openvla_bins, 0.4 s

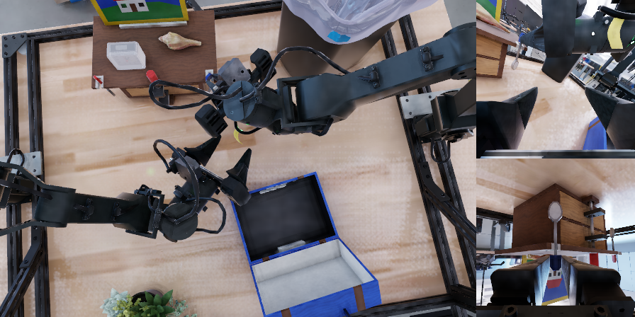R -48 -152 604, -65 -47 59, -66 74 -14, 14. L -14 -23 613, 58 -78 25, 74 38 -55, 78. Camera 697, 0 -18 -98

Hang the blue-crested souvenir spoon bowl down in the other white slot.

129 124 129 128 128 128 25 128 128 128 128 128 128 252
